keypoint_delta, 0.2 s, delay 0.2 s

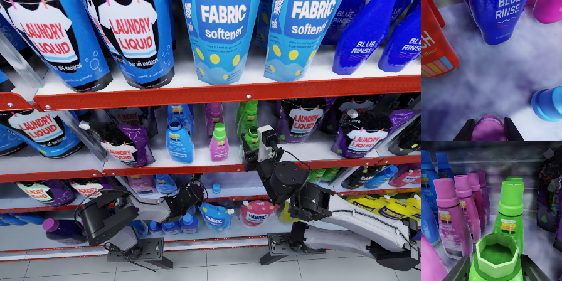R 104 549 368, -29 1 96, 96 0 29, 54. L -79 943 372, 30 64 71, 92 0 -39, 32. Camera 969, -2 84 54, 100 3 0

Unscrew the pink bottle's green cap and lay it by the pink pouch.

R498503501469502490531500509 L500501499519502489480502507
